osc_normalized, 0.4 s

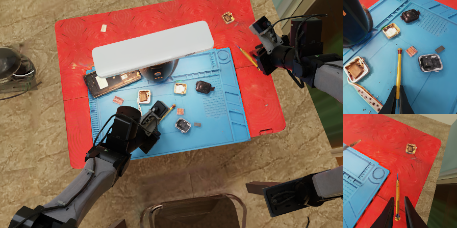R 427 -304 55, 60 24 -76, 42 -91 5, 21. L 302 42 14, 34 -56 -76, -86 -51 -1, 7. Camera 140 37 817, 22 -6 -97, -27 -96 0

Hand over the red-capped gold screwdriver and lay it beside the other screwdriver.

[-0.050, 0.051, 0.024, 0.035, 0.028, 0.067, 0.52, 0.081, -0.057, 0.240, -0.115, -0.147, 0.002, 0.97]
